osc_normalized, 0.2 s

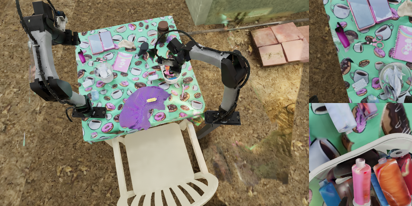R 261 -85 80, 5 28 -96, 99 -14 1, 25. L 276 446 301, 45 -1 -89, 2 -100 2, 93. Camera -308 -5 997, 36 1 -93, 4 -100 0

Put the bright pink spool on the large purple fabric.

[0.000, 0.000, -0.035, -0.004, 0.002, -0.001, 0.44, 0.000, 0.000, 0.000, 0.000, 0.000, 0.000, -1.00]
